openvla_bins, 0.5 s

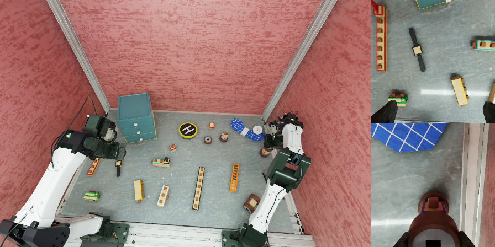R 474 129 942, 1 48 88, 100 8 -6, 51. L -310 128 718, 1 32 95, 100 5 -2, 94. Camera 896, 1 -64 -77

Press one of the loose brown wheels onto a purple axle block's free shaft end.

127 132 131 129 129 127 25 128 128 128 128 128 128 255
